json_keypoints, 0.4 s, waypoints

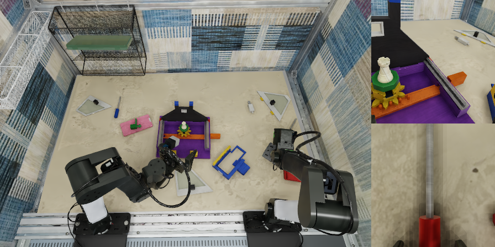R 258 -382 15, 40 -29 -87, -59 -81 0, 41. L 261 6 105, 80 -58 -17, -56 -81 17, 92. Camera -102 -11 898, 51 1 -86, -1 -100 -2
{"right": {"points": [210.2, -347.0, 119.1, 276.2, -357.6, 14.8, 240.3, -406.7, 14.9]}, "left": {"points": [165.6, 75.5, 125.8, 230.0, -39.7, 114.7, 292.2, 51.5, 95.2]}}

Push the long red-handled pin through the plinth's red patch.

{"right": {"points": [210.3, -347.0, 119.0, 264.2, -374.1, 14.8, 252.4, -390.2, 14.9]}, "left": {"points": [165.6, 75.5, 125.8, 229.9, -39.8, 114.8, 292.3, 51.6, 95.2]}}
